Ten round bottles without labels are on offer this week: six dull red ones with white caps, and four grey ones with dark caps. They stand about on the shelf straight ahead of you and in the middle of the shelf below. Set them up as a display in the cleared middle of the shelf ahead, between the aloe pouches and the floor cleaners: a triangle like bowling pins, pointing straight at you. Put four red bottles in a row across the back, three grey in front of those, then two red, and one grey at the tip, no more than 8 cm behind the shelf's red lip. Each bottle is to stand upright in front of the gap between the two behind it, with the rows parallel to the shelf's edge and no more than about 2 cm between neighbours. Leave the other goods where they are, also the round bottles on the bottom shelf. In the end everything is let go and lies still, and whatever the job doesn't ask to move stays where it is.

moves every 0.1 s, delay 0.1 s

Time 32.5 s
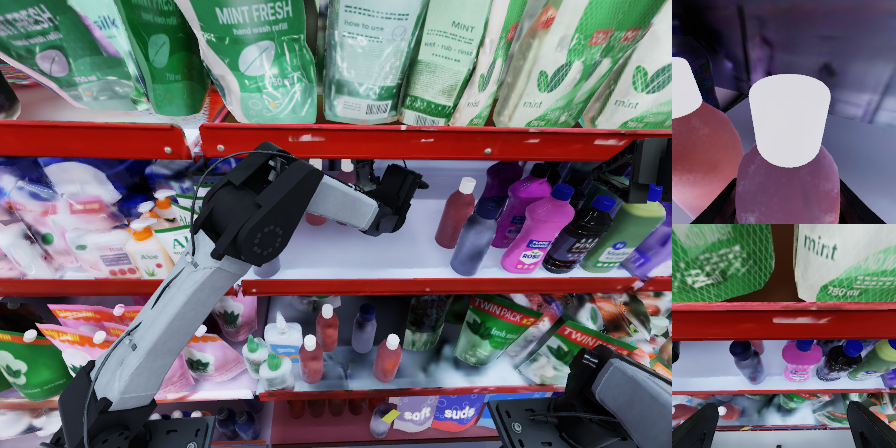C540 R600544332501556583600499500092 L510594403454516587588498547063

L504501493500501501506
L505501488
L510501478
L512500471499500500500
L518496455500501499508
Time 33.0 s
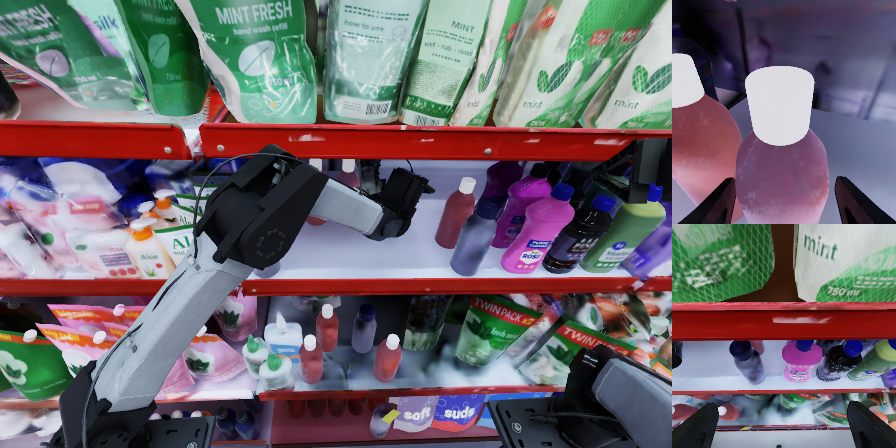C540 R600544332501556583600499500092 L513595399454516587589501546070

L522487445503501496508
L526483434506507494513
L527475430509511489509
L524476429507515491500
L522482430504516493500
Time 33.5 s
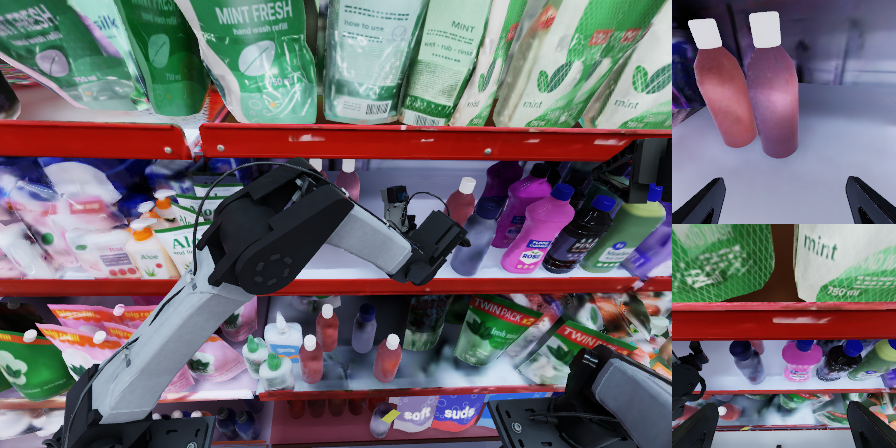C540 R600544332501556583600499500092 L525600374464515592593504536086

L518494430502517496500
L517502429501518498500
L513515433501518499500
L511525437500517499500
L506541452499514501500
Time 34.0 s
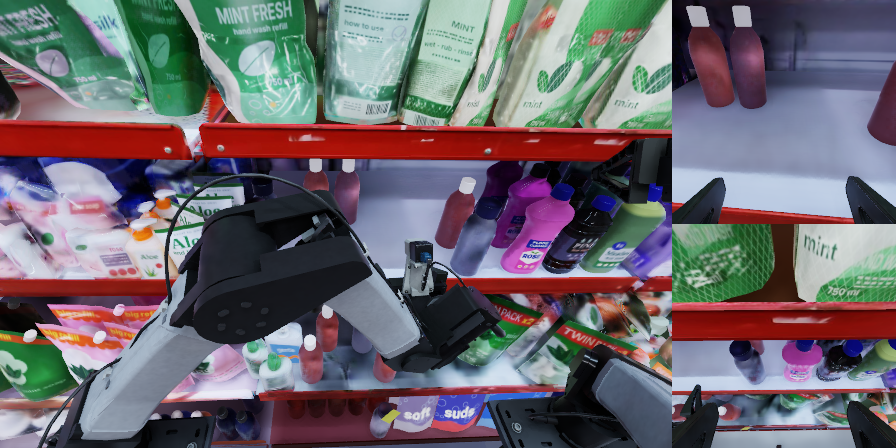C540 R600544332501556583600499500092 L536606344490513599599498510086

L502559463498512502500
L496578473497510505500
L494584478496510507500
L497581480495510505500
L500577482495510503500
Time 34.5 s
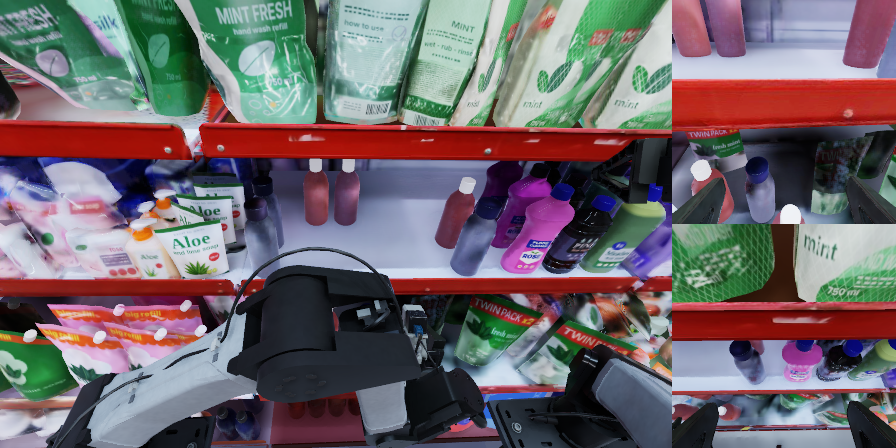C540 R600544332501556583600499500092 L537632330504513599600498496086

L505574483495510500500
L508572484495511498500
L507566485495510499500
L506561487495510500500
L507547489496509499500
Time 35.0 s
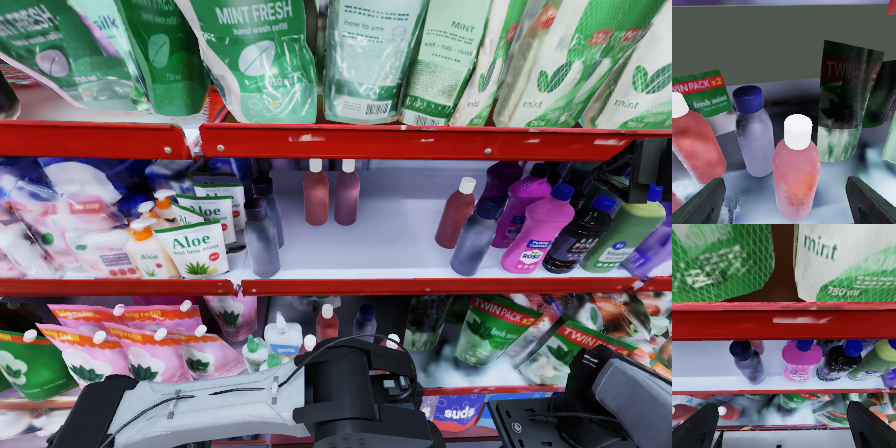C540 R600544332501556583600499500092 L535667323514518597599501486086

L508537491496508499500
L509520494497506499500
L510507496497505498500
L510498497498504498500
L510497497498503498500
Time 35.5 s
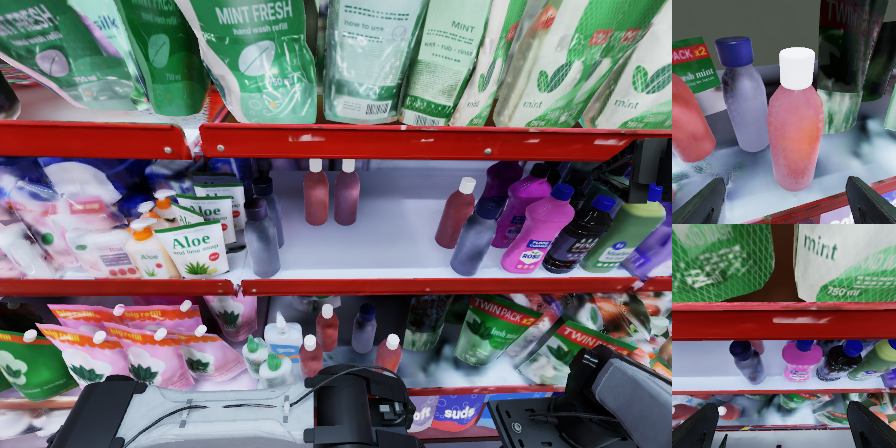C540 R600544332501556583600499500092 L534677322518520596598501481086

L509497498498503498500
L509497498498503498500
L508497498498502498500
L506496499
L505496499
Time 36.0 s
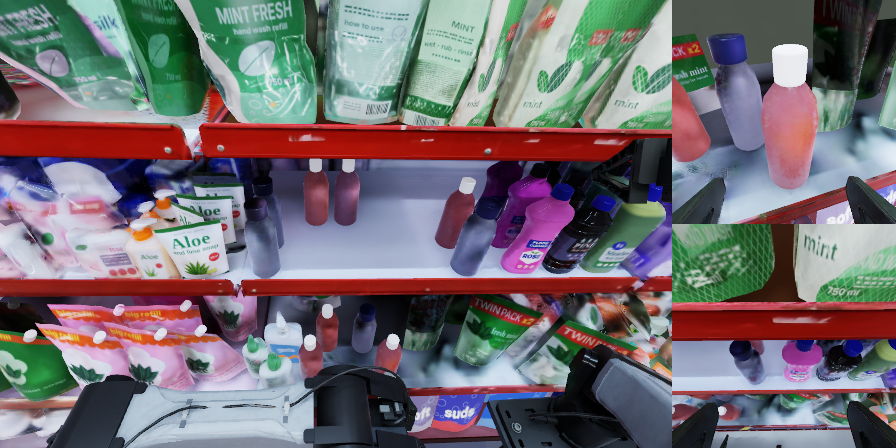C540 R600544332501556583600499500092 L535678321520521596598501479086

L504495500
L504495500
L504495500
L504494500
L504494500
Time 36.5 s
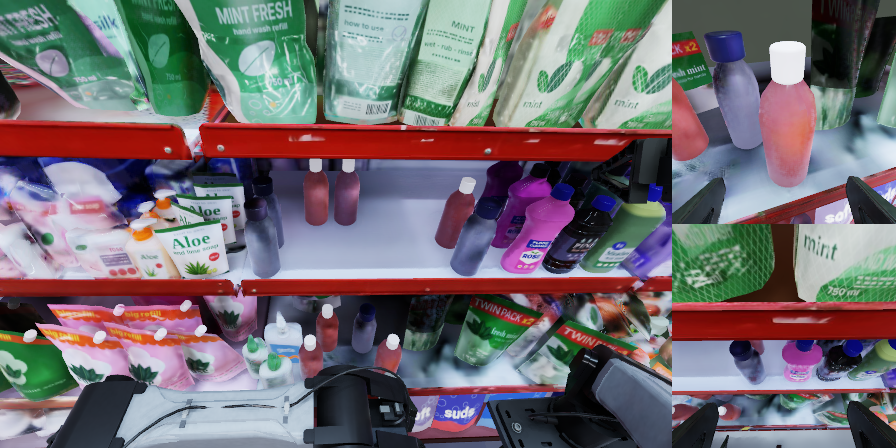C540 R600544332501556583600499500092 L536678321521522595598500479086

L502496500
hold
L498501500
L498501500
L498501500
L498501501
L498501500
L498501500
L498501500
L498501500
L498501501
L501502516
L504504531
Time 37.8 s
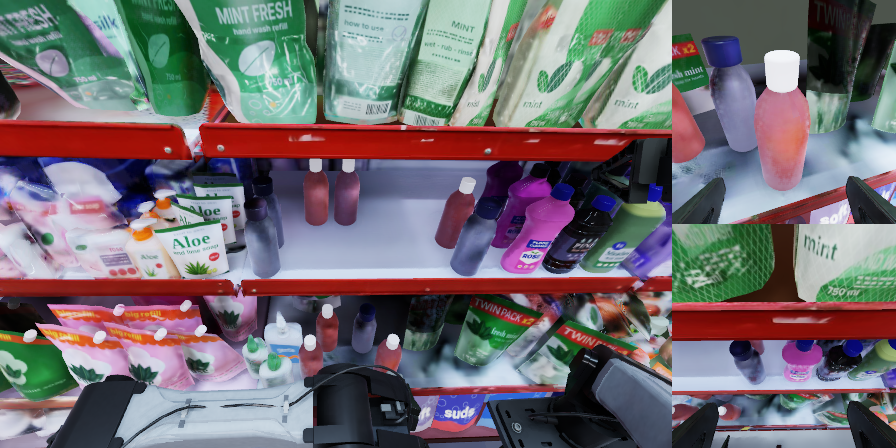C540 R600544332501556583600499500092 L537676321521521595598498478086

L508507542
L507513549500500504500
L502519540499502507500
L500521530499503507500
L499518517499504505500
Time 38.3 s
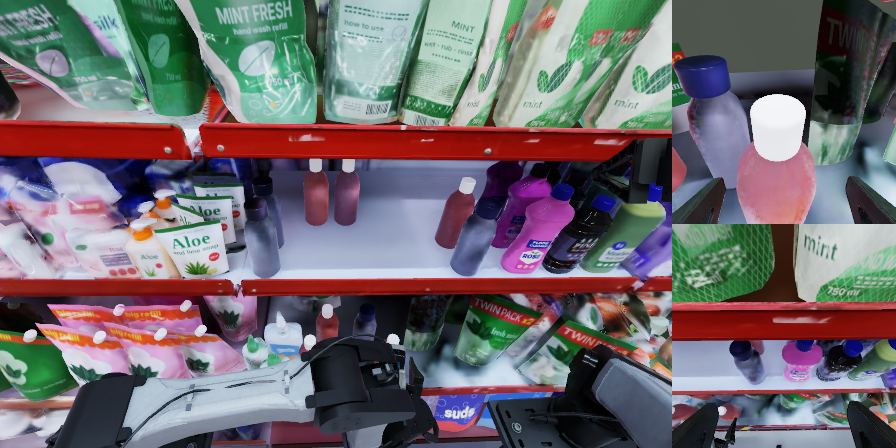C540 R600544332501556583600499500092 L541674337519520596598496481086

L498516509499503504500
L495515504499502504500
L495515503499502503500
L494515503499501503485
L493515504499501503485
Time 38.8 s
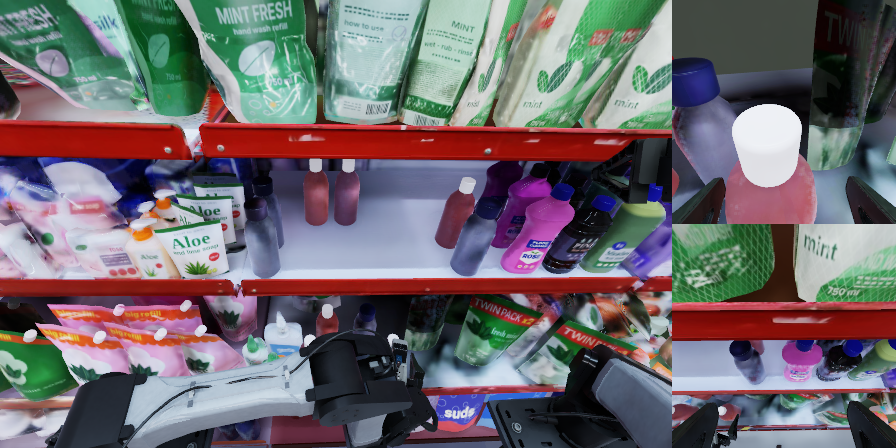C540 R600544332501556583600499500092 L542675338521520596598497480082

L493513503499501502492
L497507502
L501502501
L502499502
L500499501
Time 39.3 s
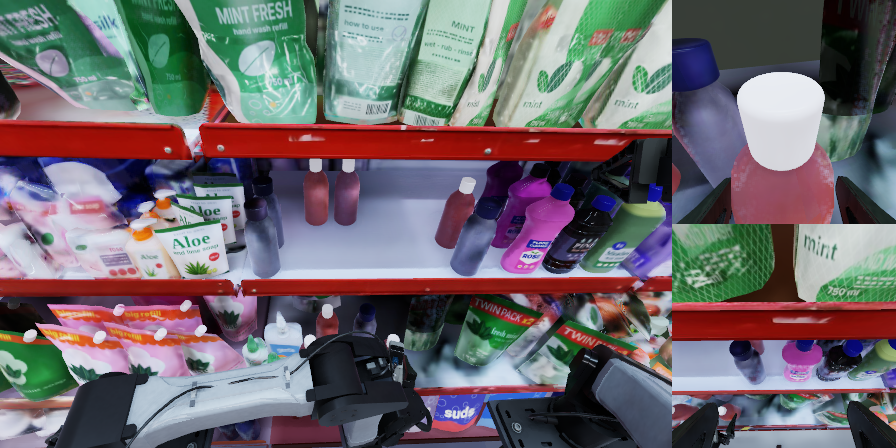C540 R600544332501556583600499500092 L541679339522522595598499478072

L498500501
L498501500
L498501500
L498501500
L498500500
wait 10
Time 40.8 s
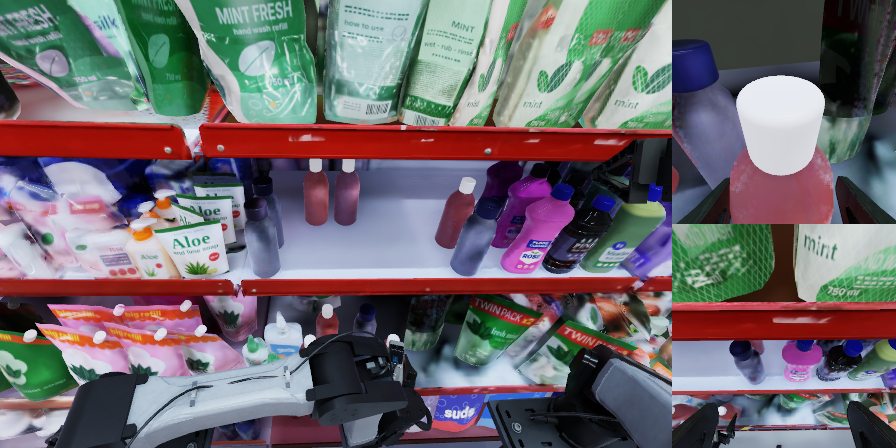C540 R600544332501556583600499500092 L541678339522522595598499478072

hold
hold
L500499500500500500477
L500499500500500500477
L502499500500500500489
L501499500500500500489
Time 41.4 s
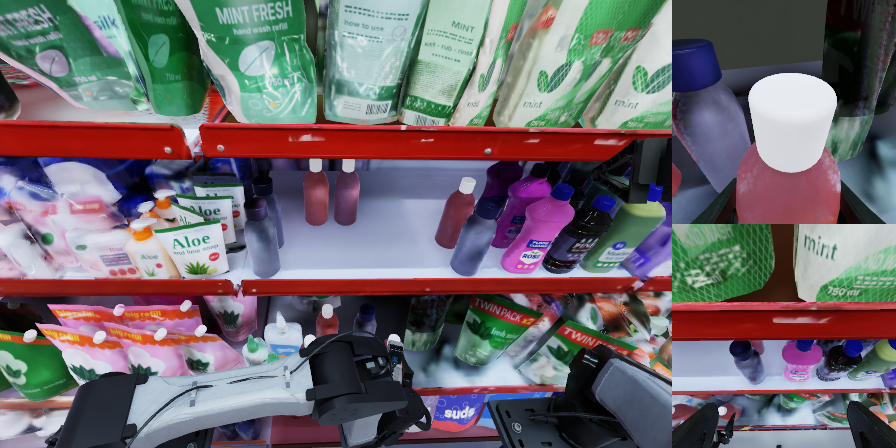C540 R600544332501556583600499500092 L540679339521522595598499479060

L501499500500500500490
L501488500
L501476500
L503460497
L511445495
L522420493502499494490
L530400492504498490490
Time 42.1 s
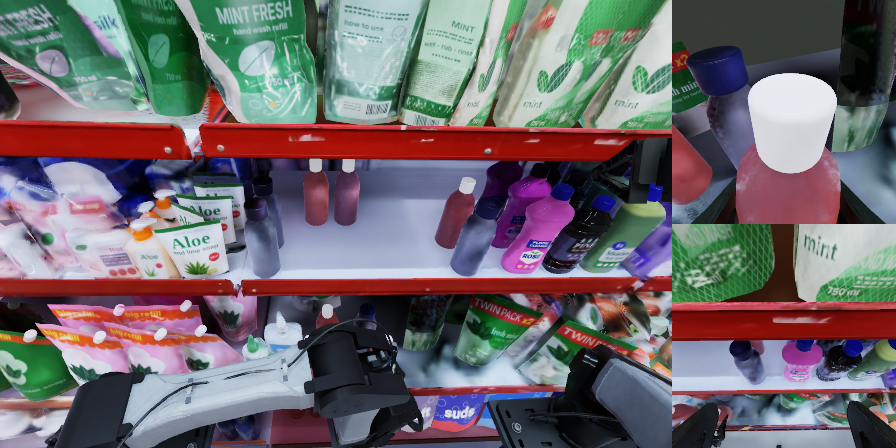C540 R600544332501556583600499500092 L534673337519528594597510478060

L536386488505497487490
L534384485506496486490
L528387485506495487490
L522390486506493488490
L519391487507492489490
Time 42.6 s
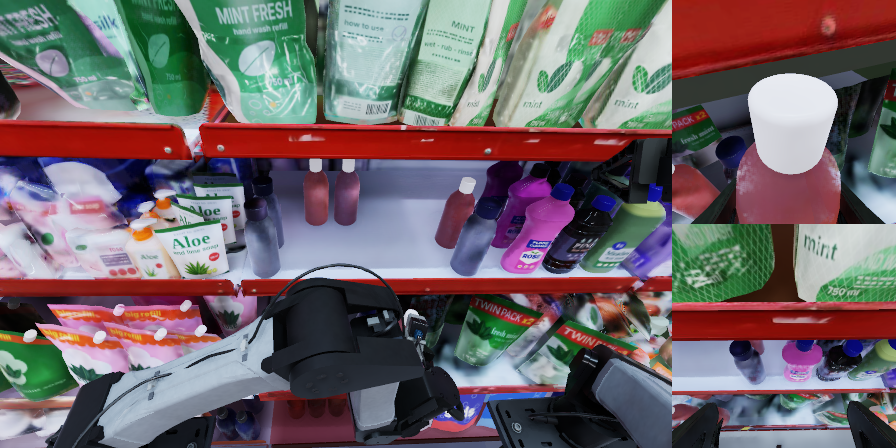C540 R600544332501556583600499500092 L543639333519525595597509478060

L518388487508492487490
L516385488508492486490
L515382489508492486490
L514375499509489485490
L514367507509486483490
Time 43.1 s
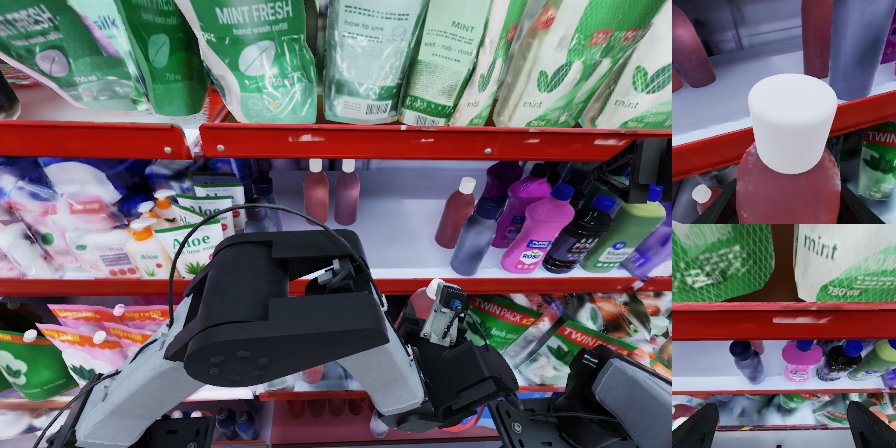C540 R600544332501556583600499500092 L547611330514522597598512483060

L507383536509481483490
L499402562510476481490
L488441580509473485490
L479474585507472490490
L478504576503476496490
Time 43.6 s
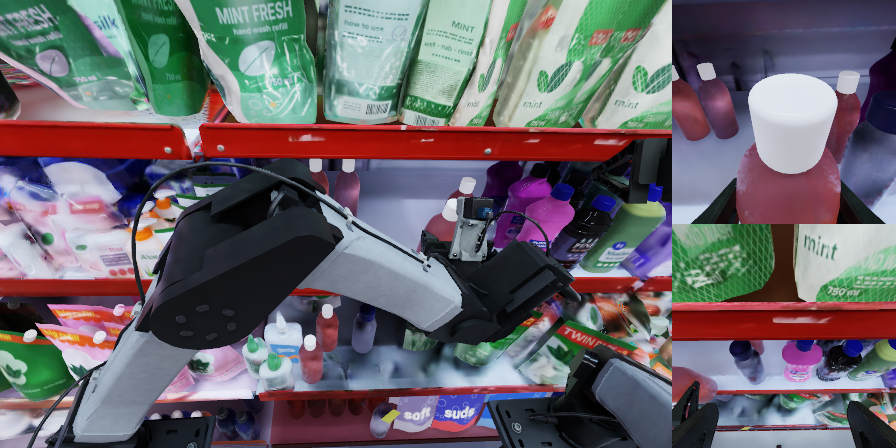C540 R600544332501556583600499500092 L549582349494514599600501506060

L481516568501480497490
L481502567500482493490
L481484571500482488490
L481475571502485485490
L481481570504487484490
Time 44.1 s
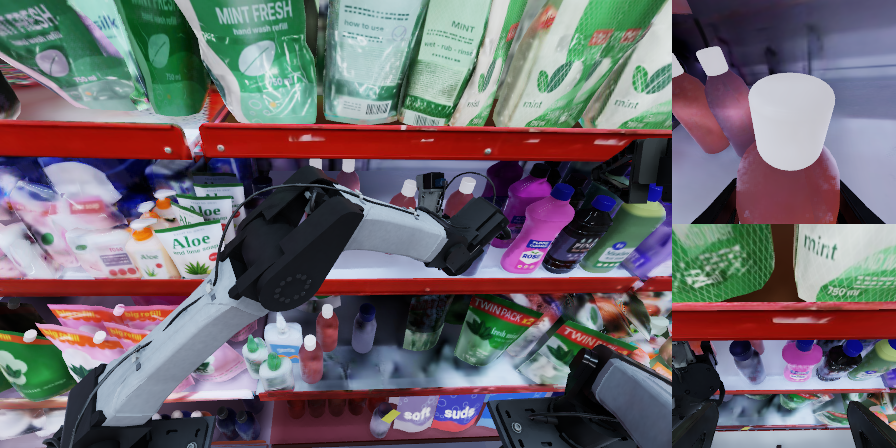C540 R600544332501556583600499500092 L537593383466522592594509533060

L483485557505493489490
L488487545505497493490
L493485531504500497490
L497488522
L503494512
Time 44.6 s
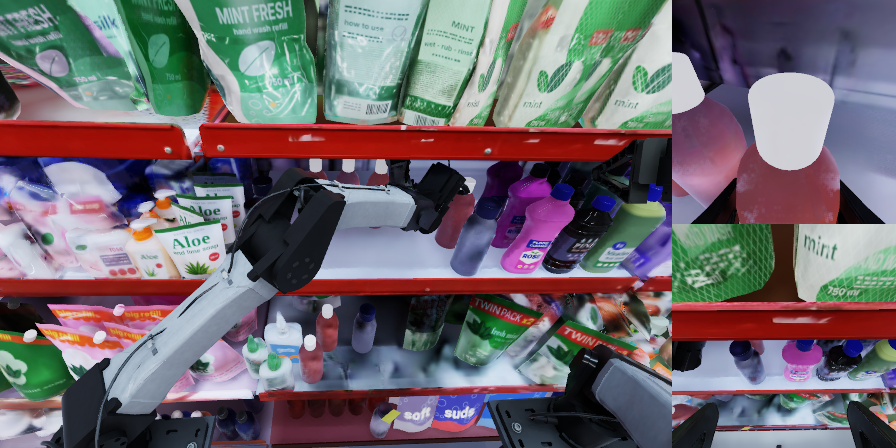C540 R600544332501556583600499500092 L529594401462523590592500539060

L505500506
L504500503
L504500502
L503499502
L503499502
